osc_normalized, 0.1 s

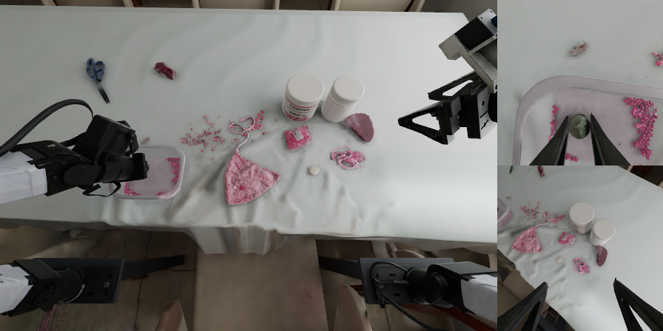R 305 -321 260, 49 38 -78, 60 -80 -1, 88. L 287 292 25, 37 6 -93, 12 -99 -1, 27. Camera 80 -21 554, 37 1 -93, 0 -100 -1

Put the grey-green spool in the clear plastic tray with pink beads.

[0.000, 0.000, 0.000, 0.000, 0.000, 0.000, -0.93, 0.002, 0.000, 0.001, 0.000, 0.000, 0.000, 1.00]
